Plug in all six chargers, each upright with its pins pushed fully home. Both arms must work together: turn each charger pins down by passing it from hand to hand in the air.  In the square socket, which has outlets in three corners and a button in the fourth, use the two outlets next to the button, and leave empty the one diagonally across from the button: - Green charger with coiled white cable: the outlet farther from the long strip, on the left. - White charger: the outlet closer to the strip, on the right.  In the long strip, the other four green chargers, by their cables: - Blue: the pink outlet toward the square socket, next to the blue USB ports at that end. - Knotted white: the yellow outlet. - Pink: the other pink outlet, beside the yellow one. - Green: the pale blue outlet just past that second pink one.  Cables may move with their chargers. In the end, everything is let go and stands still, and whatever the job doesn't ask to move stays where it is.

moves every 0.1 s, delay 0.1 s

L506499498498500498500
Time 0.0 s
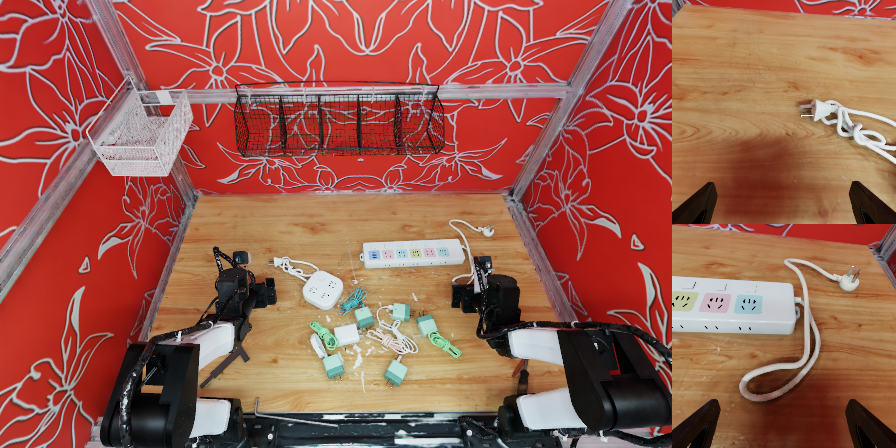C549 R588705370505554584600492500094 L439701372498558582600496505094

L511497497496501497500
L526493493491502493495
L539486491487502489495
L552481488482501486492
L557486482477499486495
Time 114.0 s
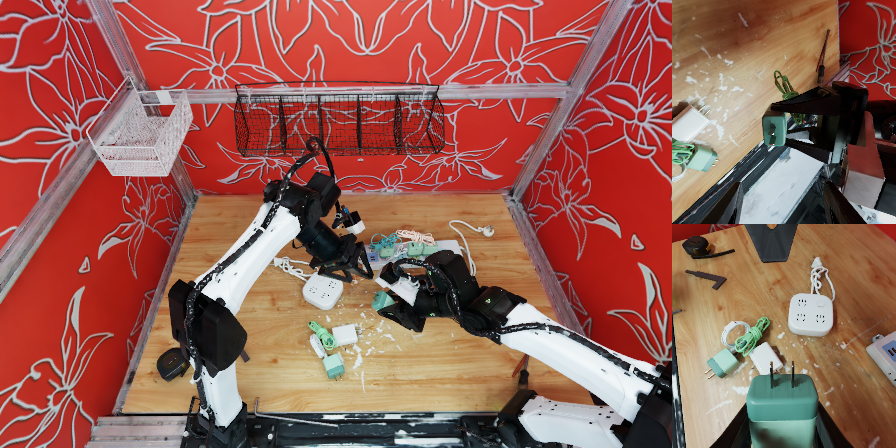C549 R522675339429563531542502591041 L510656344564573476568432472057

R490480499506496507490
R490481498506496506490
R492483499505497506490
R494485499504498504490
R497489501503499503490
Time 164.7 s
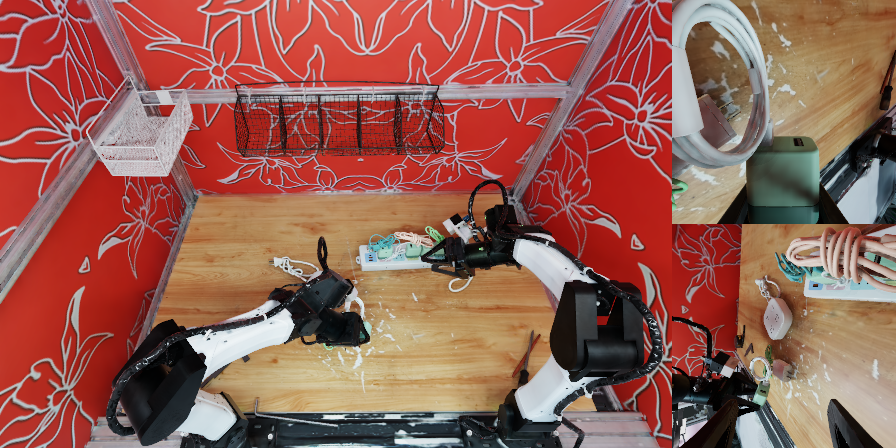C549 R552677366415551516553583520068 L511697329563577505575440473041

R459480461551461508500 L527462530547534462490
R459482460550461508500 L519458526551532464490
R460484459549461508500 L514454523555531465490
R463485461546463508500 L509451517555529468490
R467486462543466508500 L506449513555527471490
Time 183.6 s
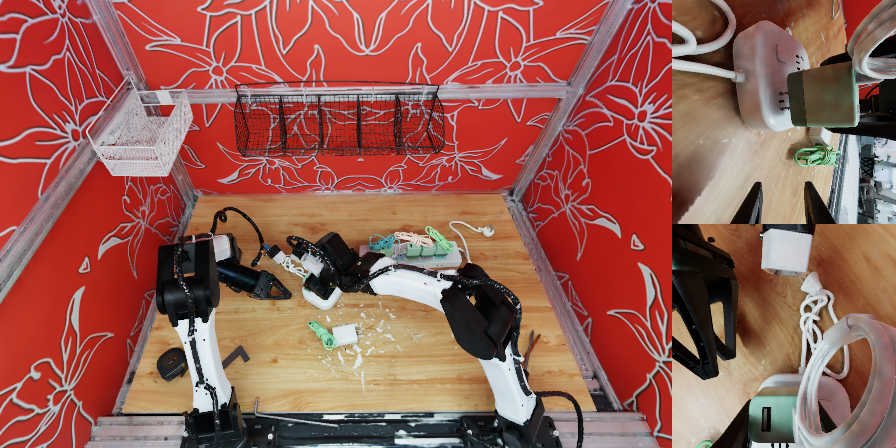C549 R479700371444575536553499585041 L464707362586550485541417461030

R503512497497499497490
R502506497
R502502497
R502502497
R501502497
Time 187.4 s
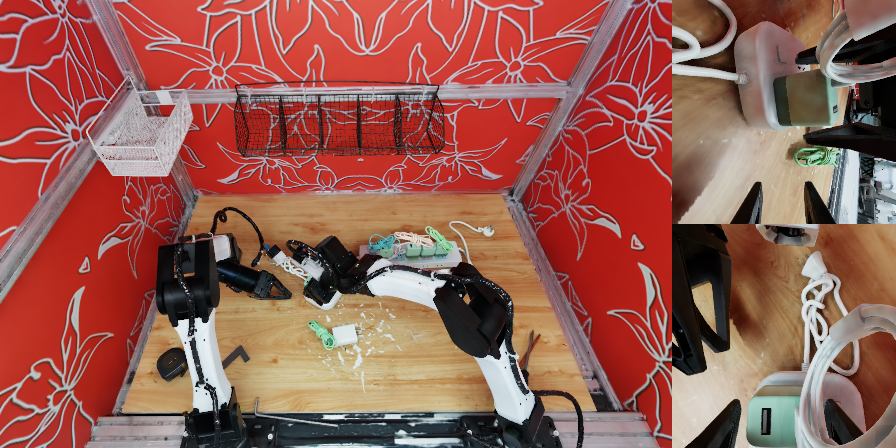C549 R479706370447578532552500585063 L464707362586550485541417461030

R500483502502501502500
R501479502503501503500
R505472500503501503500
R508464497503501503500
R512450494504500504500
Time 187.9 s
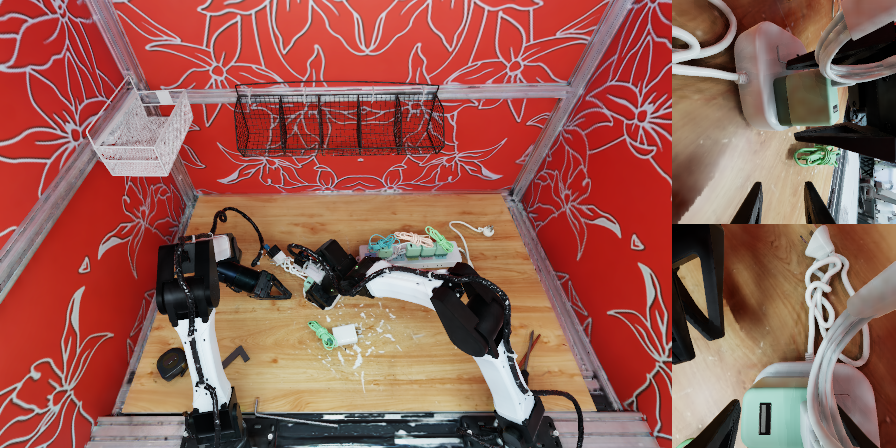C549 R481709368449580530552501585063 L464707362586550485541417461030

R515440492504500504500
R520443487504495501500
R525451482503490497500
R533472472501480489500
R539488463499472483500
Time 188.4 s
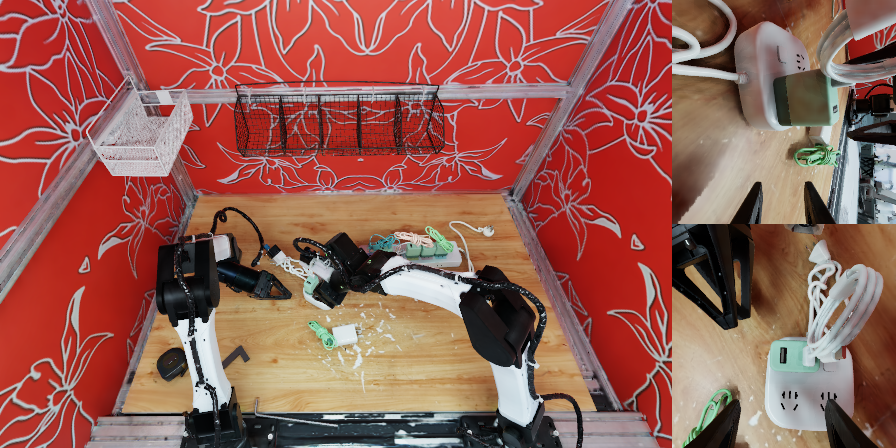C549 R487697363449582528547500588063 L464707362586550485541417461030

R543501455498464478500
R545507450497460475500
R544506451497460475500
R542504453497461476500
R534499463498468482500
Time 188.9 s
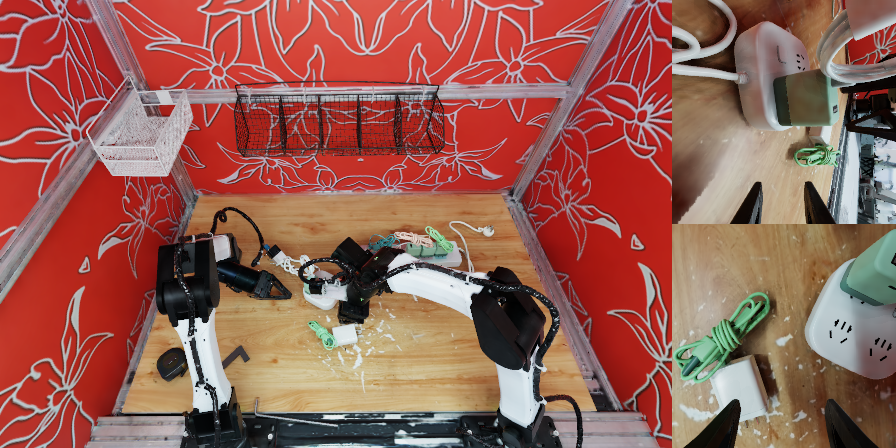C549 R502703348468595504508499600063 L464707362586550485541417461030

R525496471499474486500
R516492482501483491500
R511490491501490495500
R507489496502495497500
R505488498502497498500
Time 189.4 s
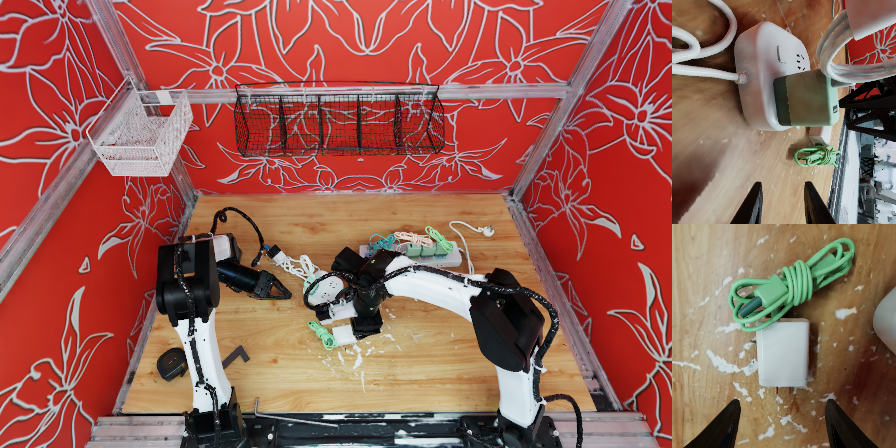C549 R509705340481598493484504599063 L464707362586550485541417461030

R504488499502498499500
R504488499503498499500
R502488500503498500500
R500488501
R499489501
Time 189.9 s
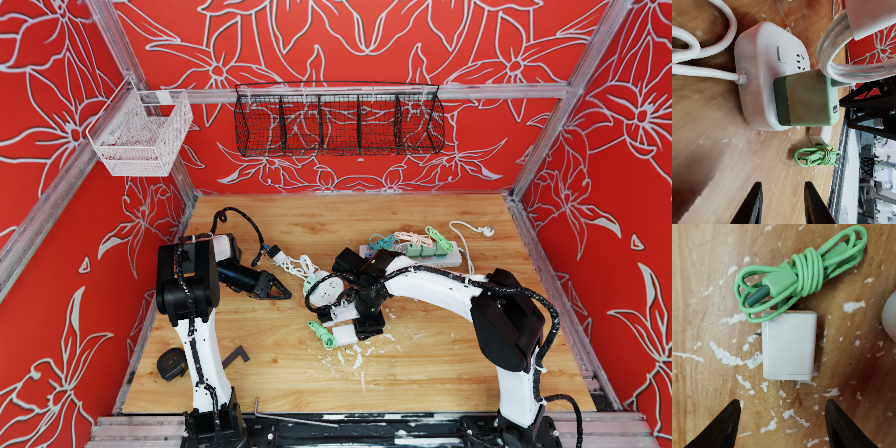C549 R510705339484598493482504598063 L464707362586550485541417461030

R498492501
R498497501
R499500500
hold
hold
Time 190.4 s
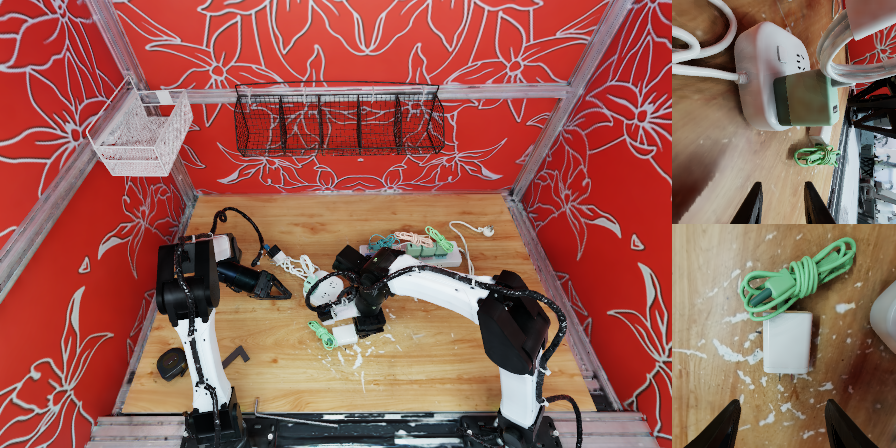C549 R510702339482598495481501598063 L464707362586550485541417461030

R498505500
R496508500
R493516501
R490525501
R491533501
R493540500498502498500
R497541499497502497500
R498537499497503497500
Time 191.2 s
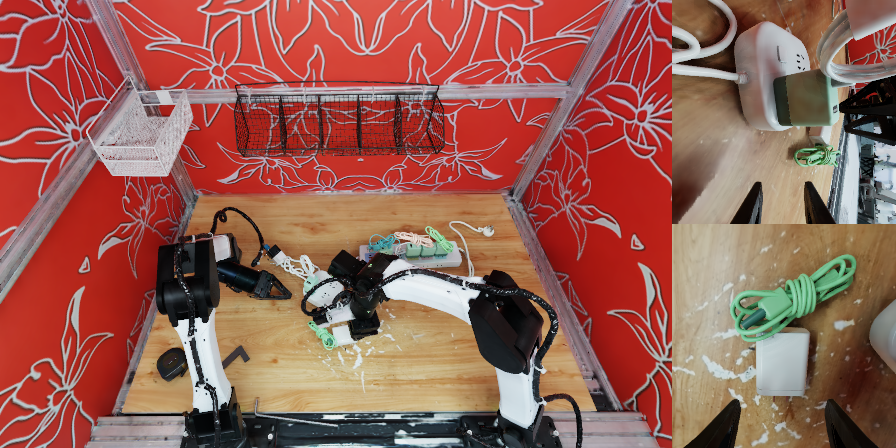C549 R506707340481598496479499598063 L464707362586550485541417461030

R499531499498502498500
R500526498498502498500
R501522498498502498500
R502520498498502497500
R503519498497502497500
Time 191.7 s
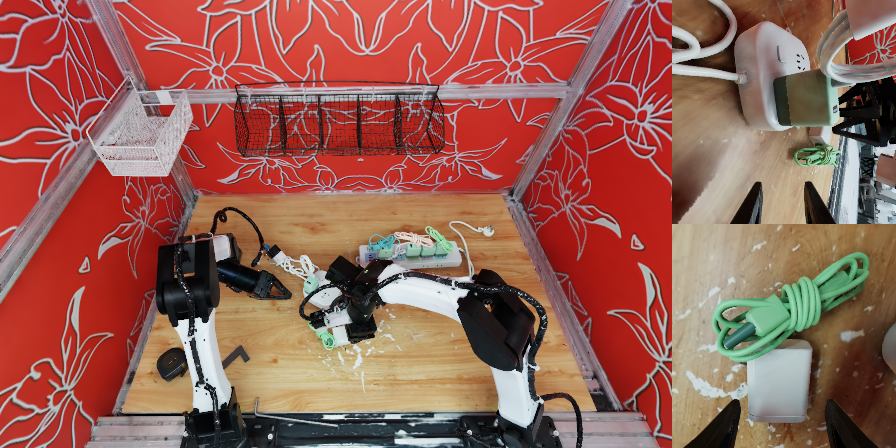C549 R505711340480598497479499598063 L464707362586550485541417461030

R504520497497502497500
R504519497497503497500
R504518497497503497500
R505516497497502497500
R503510498
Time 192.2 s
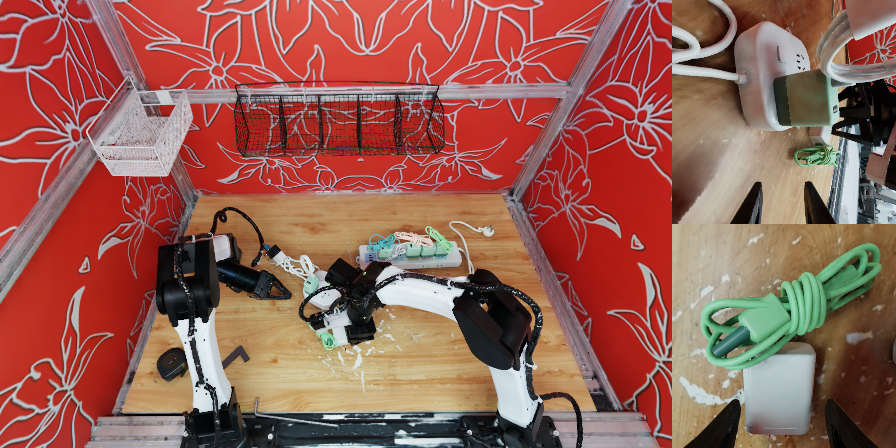C549 R505714339482598496480501598063 L464707362586550485541417461030

R501503499
hold
hold
hold
hold
R501500500500500500460
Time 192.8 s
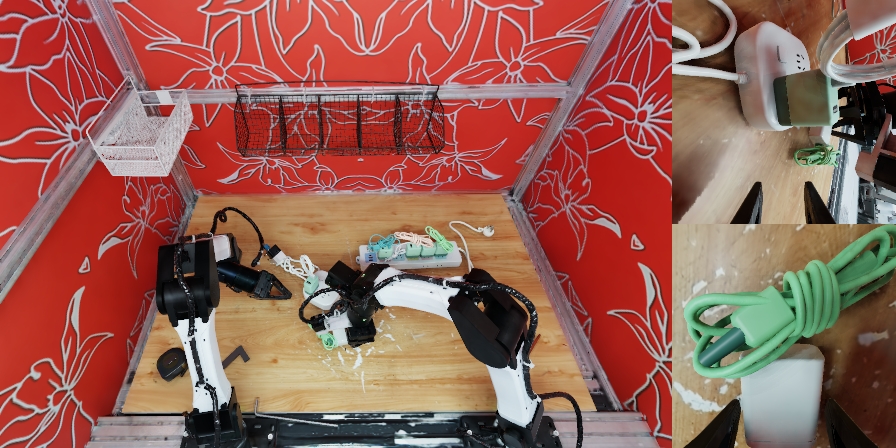C549 R506716339483598495481502598063 L464707362586550485541417461030

R501500500500500500460
R500499500500500500460
R500499500500500500460
R500499500500500500460
hold
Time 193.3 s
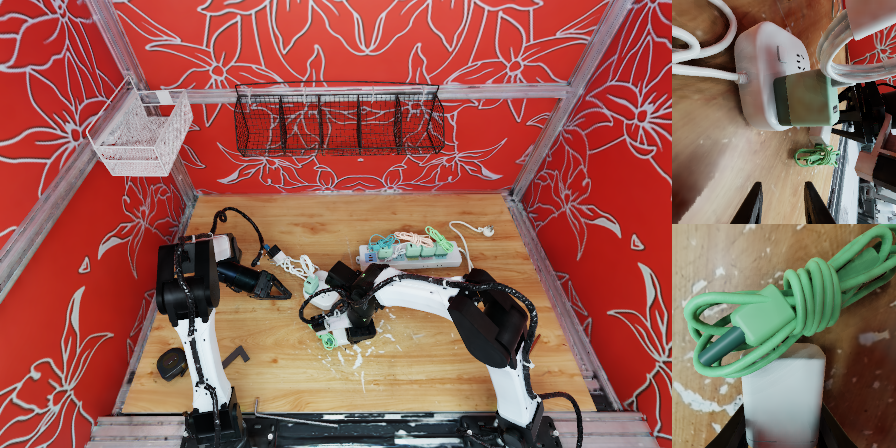C549 R506716339483598495481502598045 L464707362586550485541417461030

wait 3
R500494500
R500489500
R500473498498500503490 L503495497503500501500
R500458497496500505490 L505491493505500502500
R497441494491500514490 L511478484511499504508
R494426490487500524490 L514463480519498505508
R495420486480500532490 L520451476526497506512
R495420480476499537490 L523449475530496505508
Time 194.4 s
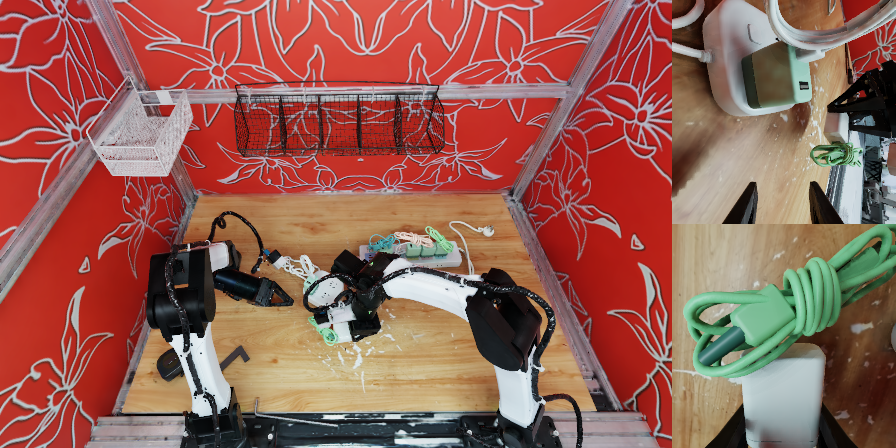C549 R507704337474595486483510598045 L467702354585553490544421457039

R493422474472498540490 L524451475530495502512
R492422470471497542490 L524452476530494499508
R493426468471496541490 L524450478529494495512
R494428469473497540490 L525448478529494491508
R494438475478497533490 L526444477528496486512
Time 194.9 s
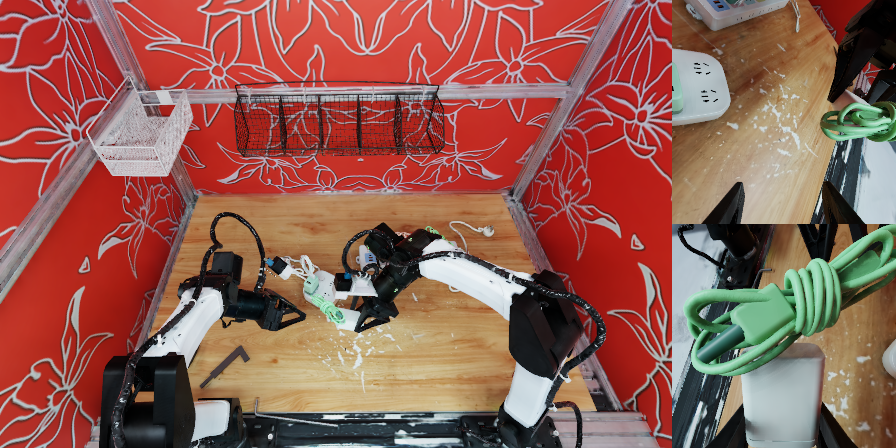C549 R506681331438568462479532592045 L476683338583554513548442434057

R495447481483497528490 L527441475528497482508
R495459489490498520490 L527441477526499479510
R497470493494498515490 L526441477524500478507
R499476495497499511490 L520449486519501481506
R499479497498499509490 L514456493516500484500
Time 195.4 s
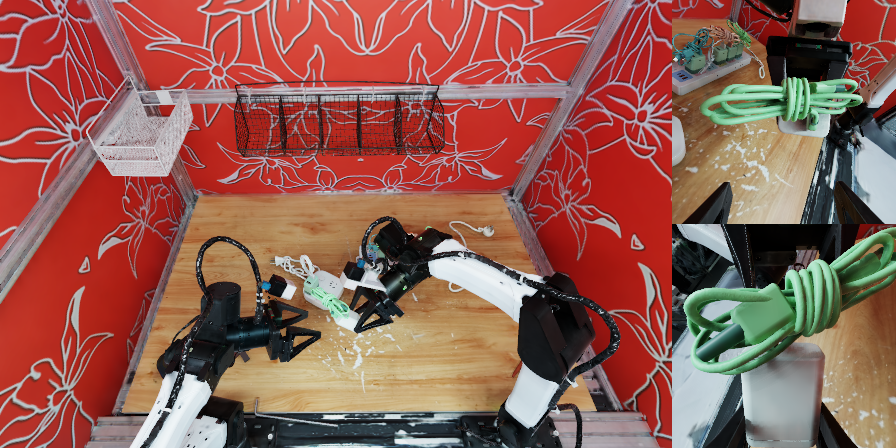C549 R505671326426547452470541586045 L485666324592530526538456418073

R500481497499500508490 L507469503512498490500
R500481498499500508490 L504476505510497493500
R500483498499500507490 L502480507510497495500
R499488499499500505490 L501482506510498496500
R499495500 L501484505510498497500
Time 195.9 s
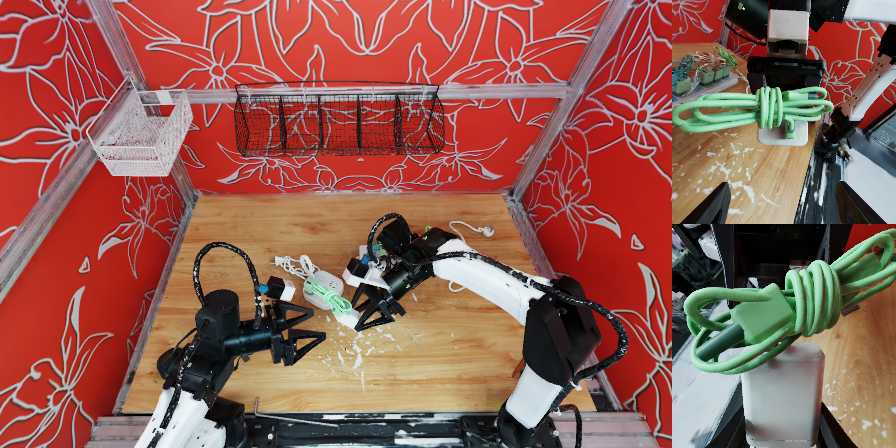C549 R505667326423542452468540586045 L488661322594521527534456417075

L501484505510498497500
L501485504509498497500
L501488503507499498500
L500492503505499499500
L500495502503500499500
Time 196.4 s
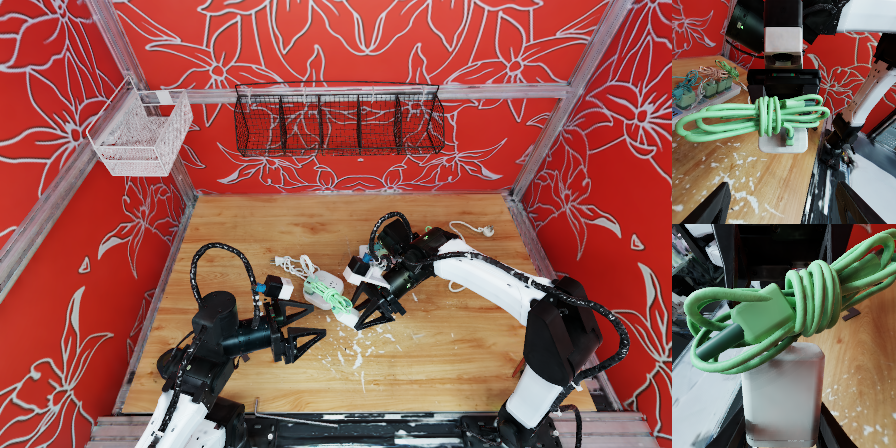C549 R505666325423540451467540586045 L488658323594517530534461415075

L500497501
hold
hold
hold
hold
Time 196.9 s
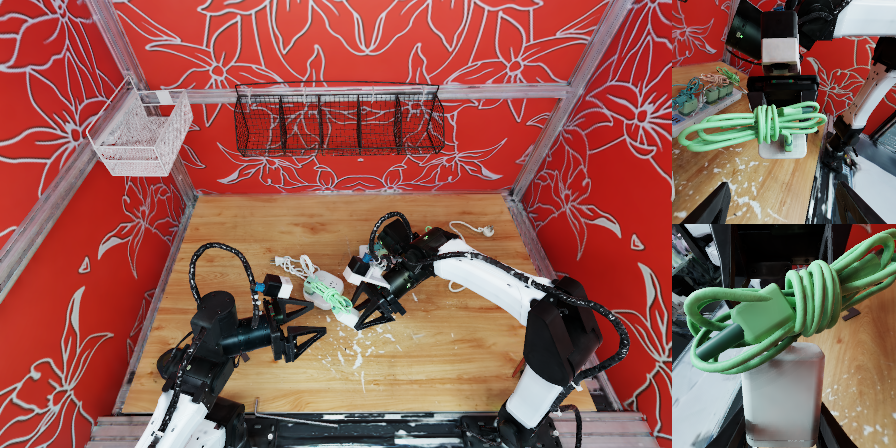C549 R505666326423540451467540586045 L488657323594516531534463414075

L504503500499501502500
L508504501498502503500
L515506504497503505500
L520505507498502507500
L523501510501501506500
L523497512503499504500
L520494513505498502500
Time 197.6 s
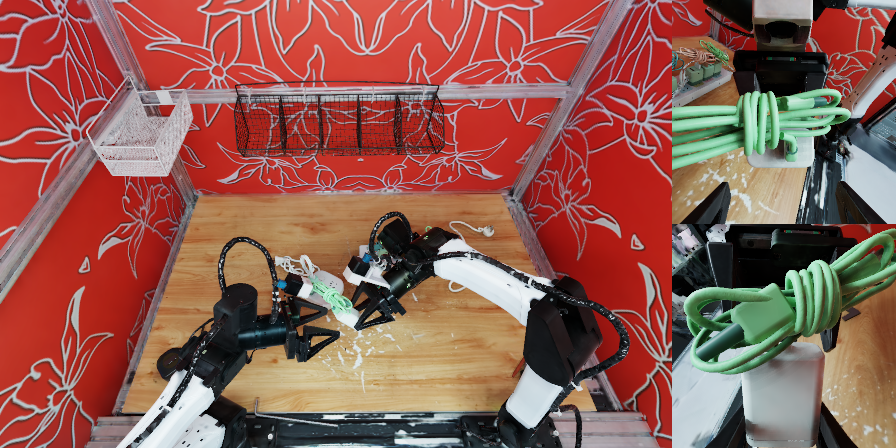C549 R505666326423540451467540586045 L495663323594525522531457415075

L518491513506497500500
L514487513506496498500
L510485511506496497500
L506484509506497497500
L503486507504497498500
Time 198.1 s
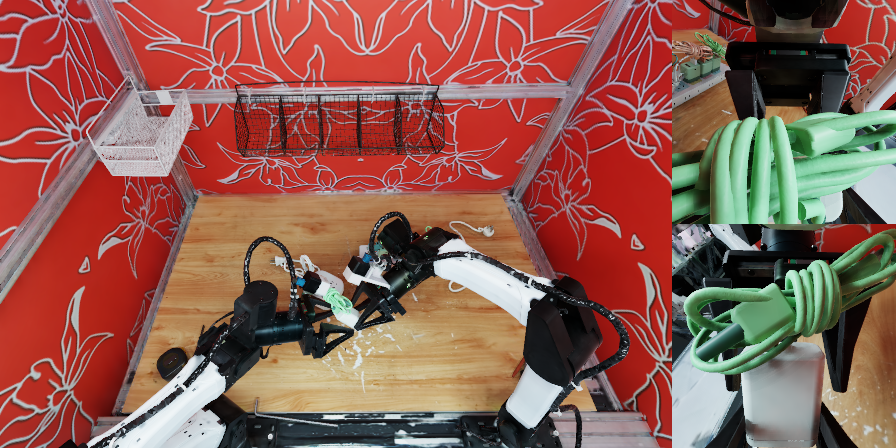C549 R505666326423540451467540586045 L501665326593528523533459415075

L502487505504498498500
L502488504503499498500
L502487503503499498500
L502488503503499498500
L502489503503499498500
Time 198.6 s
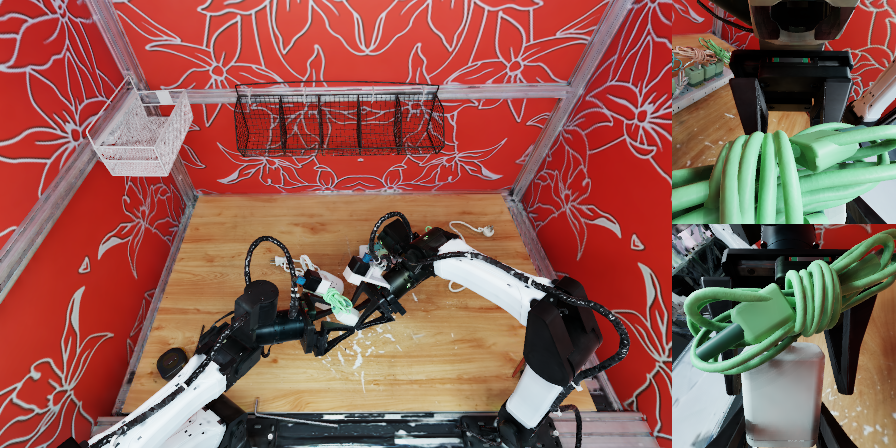C549 R505666326423540451467540586045 L502665327593527524534460415075

L501492502
L500496501
hold
hold
hold
L500499499500500500460
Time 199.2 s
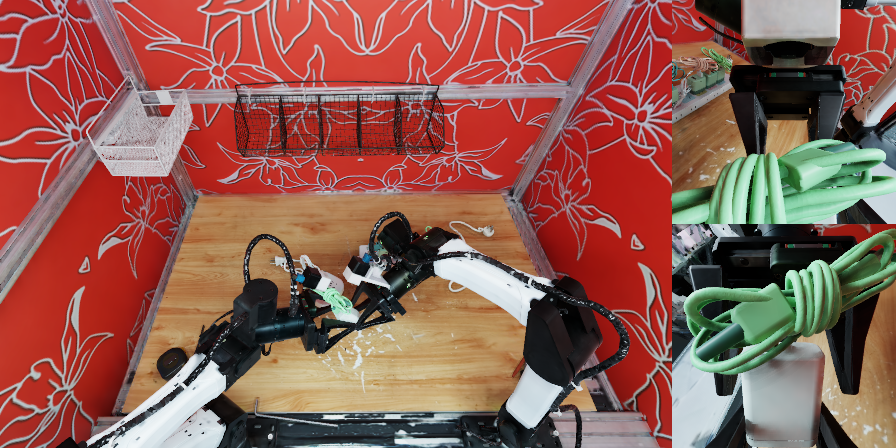C549 R505666326423541451467540586045 L502662328593526526534461415075

L500499499500500500460
L500499499500500500460
L499500501500500500460
L499500501500500500460
L499500501500500500460
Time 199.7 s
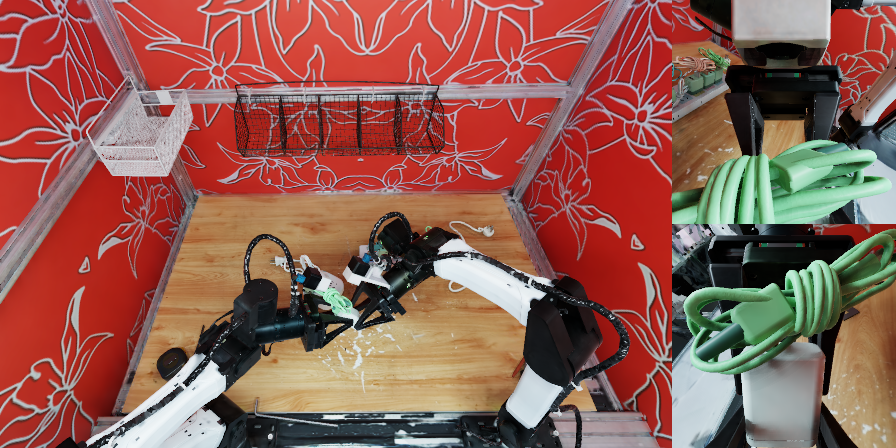C549 R505666326423541452467540586045 L502662327593525525533461414045

hold
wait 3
R500500500500500500517
R500500500500500500517
R500500500500500500516
hold
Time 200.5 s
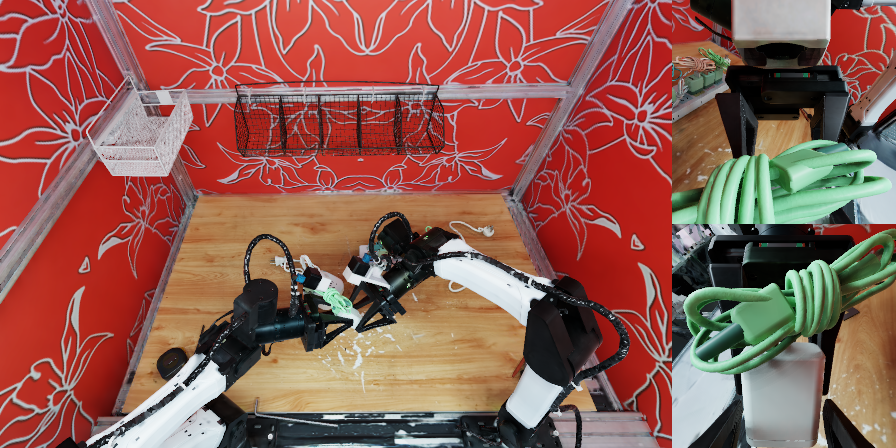C549 R505666326423541452467540586060 L502662327593525525533461414045

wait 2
R504498502
R507496504
R516493510
R523492513500499499500
R523504513498500493500
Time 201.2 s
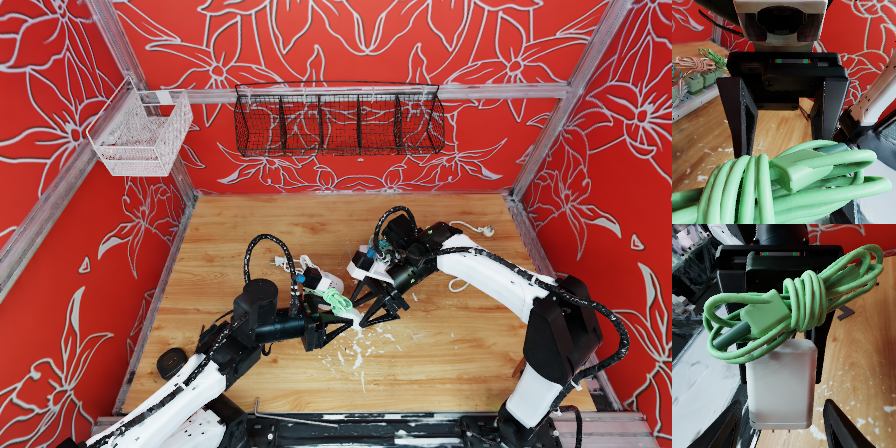C549 R507664329422541453469539587061 L502662327593525525533461414045

R521517508497500488500
R510540501496503478496 L499496503499496501490
R502557501497506471500 L498493505497492502490
R495570505498513467494 L495484513494482505490
R490578508499519464500 L491478520491473507490
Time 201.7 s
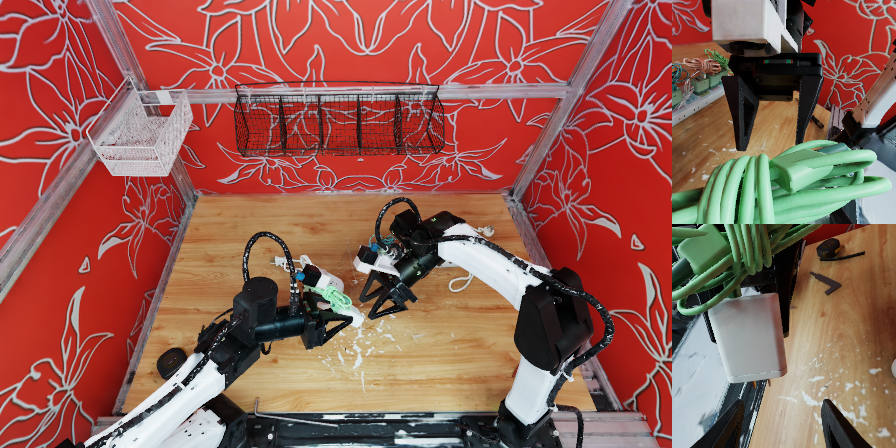C549 R512671333427553456480545587057 L502661329592527529538461416045

R487577515502526466495 L487474527487463509490
R484572523505532469500 L482478533484455510490
R482565529508539474495 L477491538480449513490
R481558533510543479500 L472502541478445515490
R480549536511548486494 L467514542478442516490
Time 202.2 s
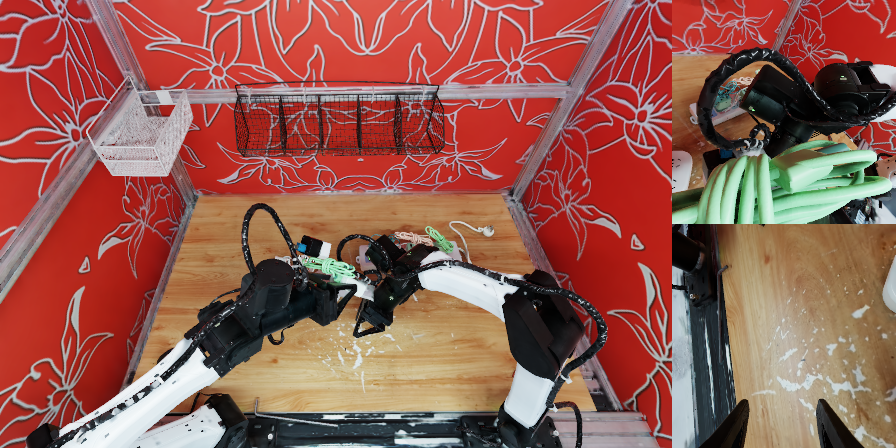C549 R508696334444579474525545586050 L502645337572540556569456442045

R478540538512551491500 L463520541480440516490
R478529538513554499494 L461530537481440516490
R477520537513555506500 L460537534482440516490
R479510535513556513495 L459546529484442516490
R480500534513556519500 L459552524485444517490
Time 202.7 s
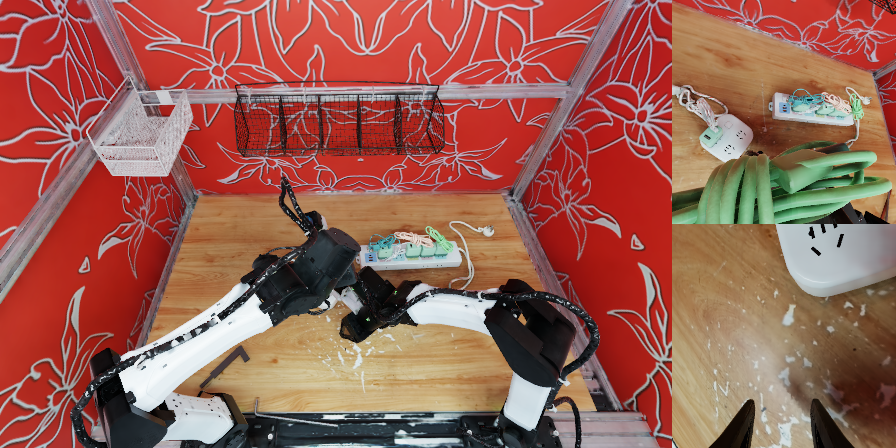C549 R502712340452587512573532561041 L497651354519567572593465509045

R482491531512555526495 L459558521486446517490
R485485527511554531500 L458560519487448517490
R489479523509552536495 L459560517488451518490
R492474520509550540500 L461558513489455518490
R496470516508546542500 L470548510492464516490
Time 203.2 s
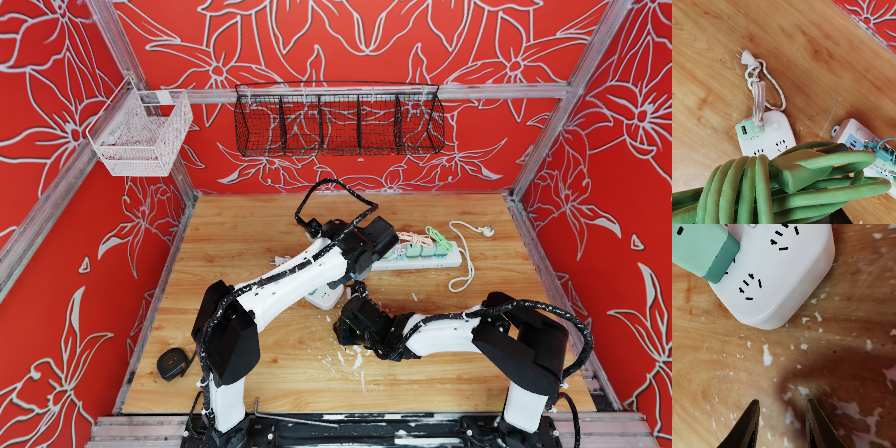C549 R498714344452573548587547515034 L492675366470580552574485566045

R499468514508542542500 L475540506493472516490
R501469512507534536500 L483526502495482514490
R502471511507527530500 L489518500496490512490
R502477510506518521500 L488511495496495512490
R503483508506512514500 L486508493496497512490
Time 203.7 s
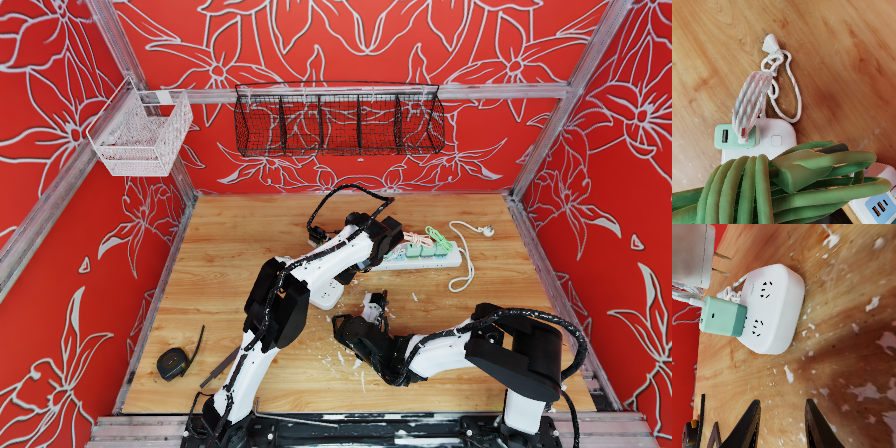C549 R497708345452554570565575486034 L493690374454581537553491584045

R503488506505508509500 L484505490495498512490
R503491505505506506500 L482504489495498512490
R503492504505505504500 L482503488495498512490
R503493503505505503500 L481503487495498512490
R502494502505504503500 L481503487495498512490
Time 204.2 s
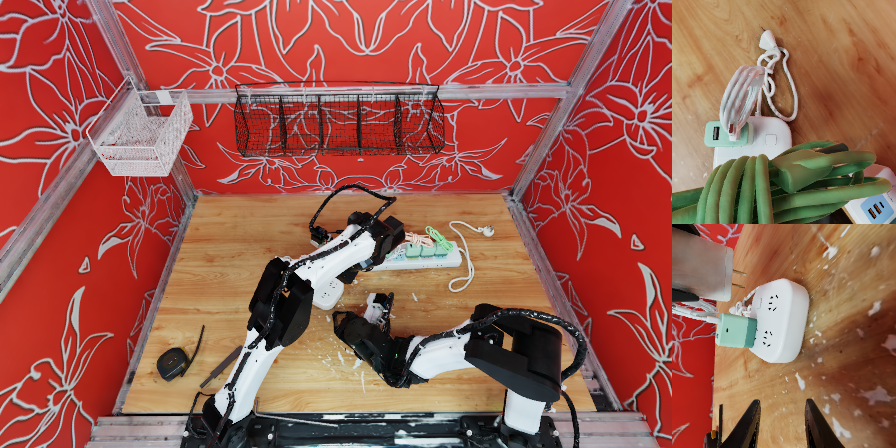C549 R497706347453549574558580483034 L494691375454581537552490585045

R500495502504502502500 L481504487495499512490
R500496502502501502500 L482503488495499512490
R499497502 L485503490496500511490
L488502492496500508490
L492500494497500505490
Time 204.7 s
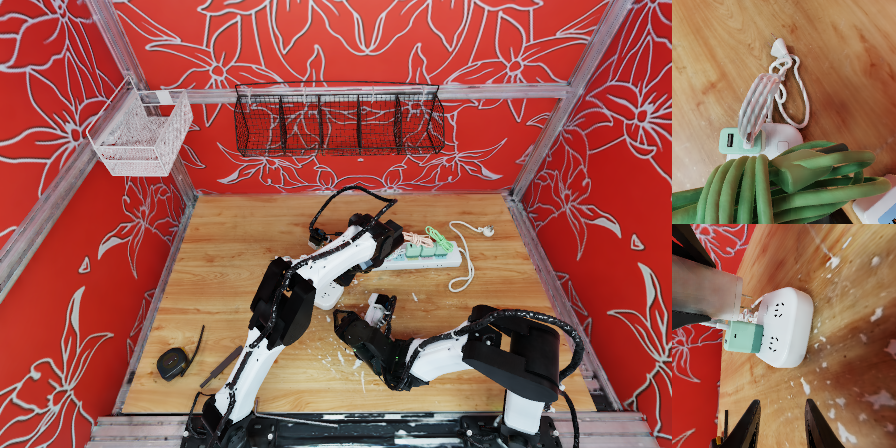C549 R497704347454545577555582485034 L491692373448578534551496586045

L496499497499500503490
L499499498
hold
hold
hold
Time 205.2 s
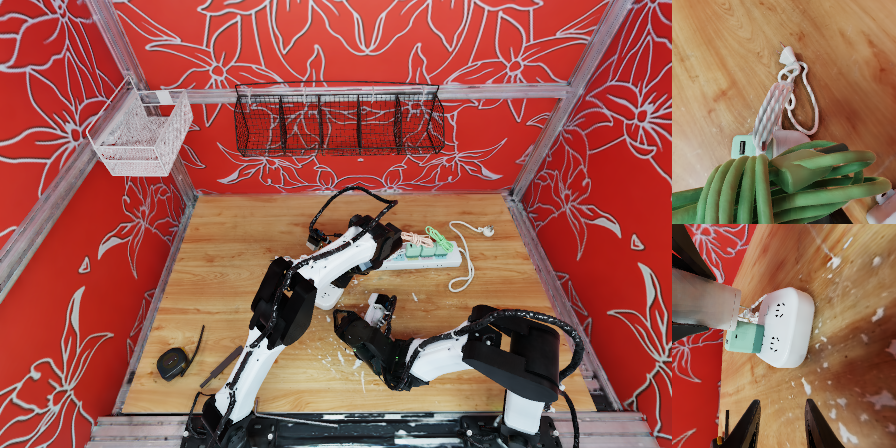C549 R497704347454545577555582485034 L489692372445576533551500586045

hold
L501501500
L501503500499501499490
L502506500
L504508501499501497490
L507509502500501496490
L509511503499502495490
L510512502499502495490
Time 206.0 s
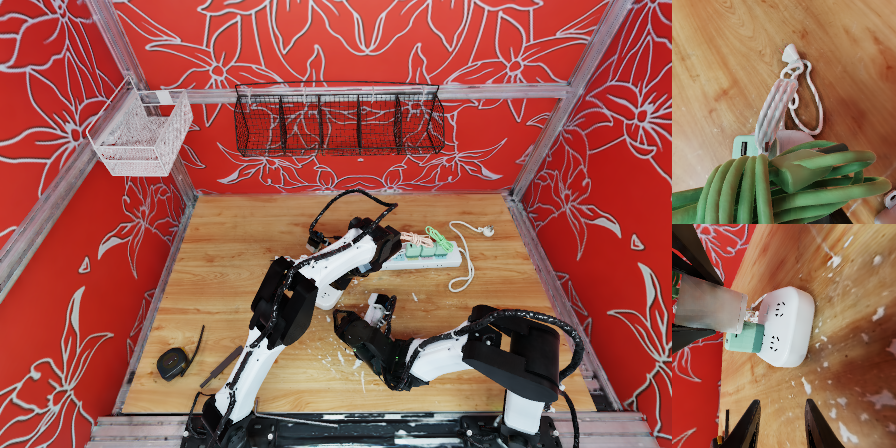C549 R497704347454545576555582485034 L488694372444576532551501586045

L511512502499502495490
L510510501498502495490
L511510500498501495490
L511511499498501496490
L512512499498501496490
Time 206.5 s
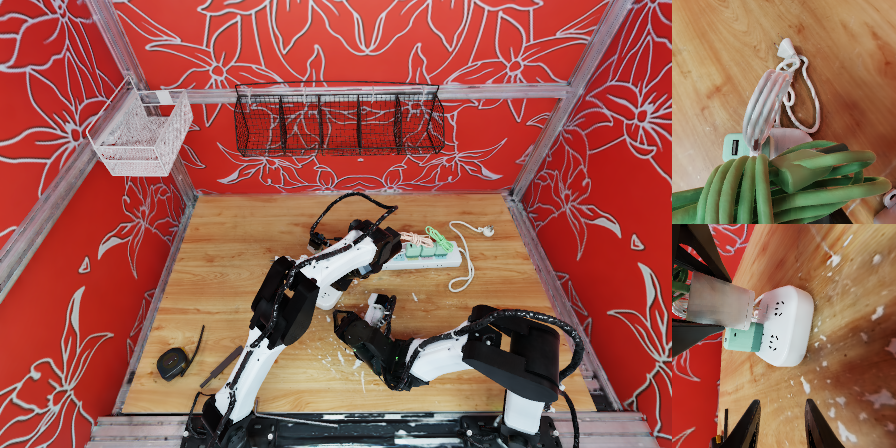C549 R497705347454545576556582485034 L489696373445577533552500586045

L513512498498501496490
L513509498498501495490
L512507499499501495490
L511505499499500495490
L510505499499500495490
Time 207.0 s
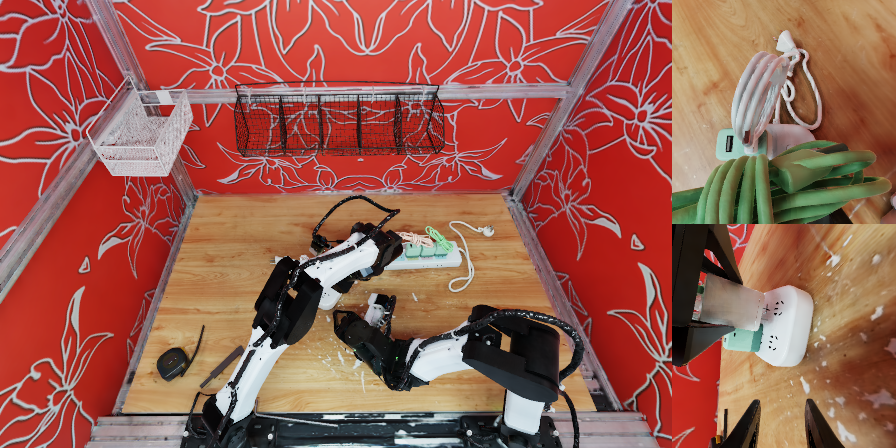C549 R497705347454546576556582485034 L490698373444576533552501585045

L510505499499500495490
L510504499499500495490
L509503499499501495490
L507501500500501496490
L506501500500500497490
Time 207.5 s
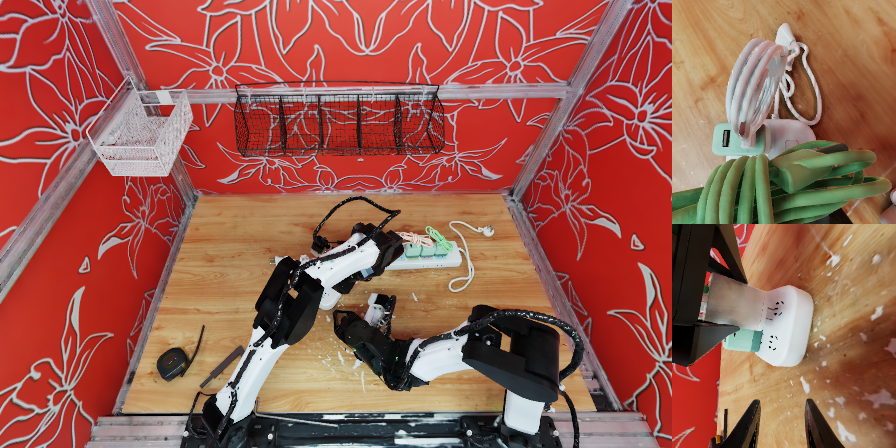C549 R497705347454546576556582485034 L491699372446578532552501585045

L506501500500500497490
L506501500500500497490
L504501500
L502501500
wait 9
L502501500
L502502499
L502503499
L502503499
L502503498
L502503498
L502503498
L502503498
L502503499
L502503499
L501503499
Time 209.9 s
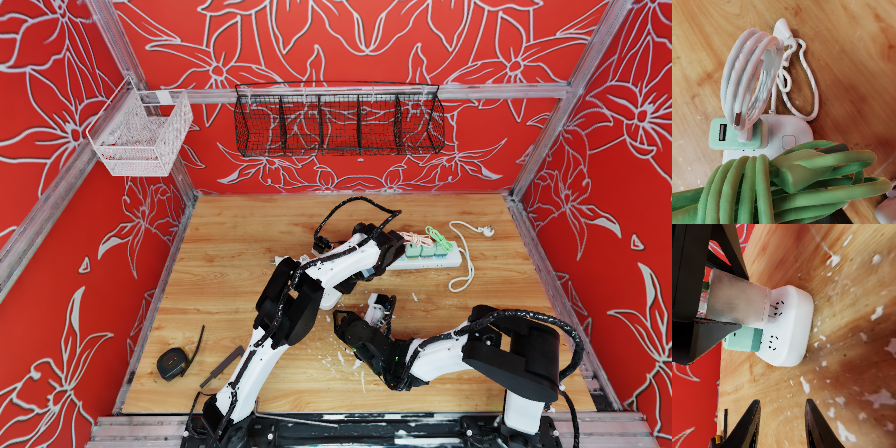C549 R497705347454546576556582485034 L492699372447578533552500585045

L501503499
L500503499
L500503499
L500503499
L500503499
L500502499
L500503499
L500503499
L500502499
L501502500
L501502500
L502502500
L502502501
L502502502
L503502502
L502502503
L501503503
L498503503
